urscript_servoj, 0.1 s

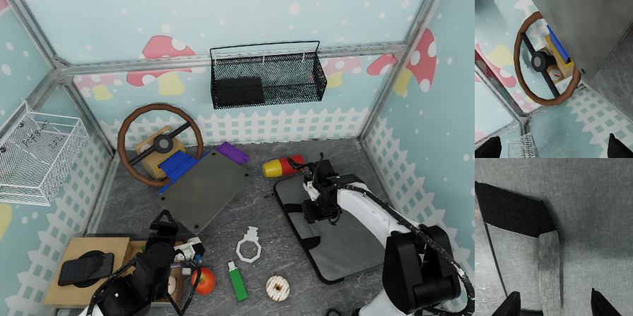R joints 10 96 68 -52 0 -1, 331 -246 85, 17 3 -98, 18 -98 0, 54. L joints -47 44 29 -12 -51 93, 262 219 213, 95 14 -30, -33 38 -87, 85. Camera -50 1 861, 64 0 -77, -4 -100 -3
servoj([0.1751, 1.6701, 1.1934, -0.9152, -0.0047, -0.0105]) # right
rq_move(106) # right
servoj([-0.8278, 0.7740, 0.5059, -0.2112, -0.8978, 1.6248]) # left
rq_move(19) # left

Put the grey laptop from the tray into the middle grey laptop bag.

servoj([0.1772, 1.7110, 1.1338, -0.7967, -0.0069, -0.0076]) # right
servoj([-0.9502, 0.9856, 0.5077, 0.1832, -1.0245, 1.6150]) # left
rq_move(17) # left
